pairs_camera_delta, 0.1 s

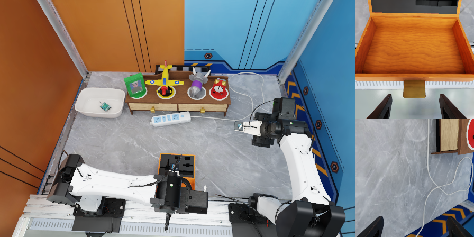R 305 44 824, -11 4 99, 13 -99 6, 79. L -15 287 713, 2 41 91, 100 5 -5, 62. Camera 905, -2 -54 -84

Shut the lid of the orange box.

R: grip=+1 | L: position x=-2 y=-2 z=+11 rotation rx=+1.4 ry=-0.1 rz=+0.5 grip=+1
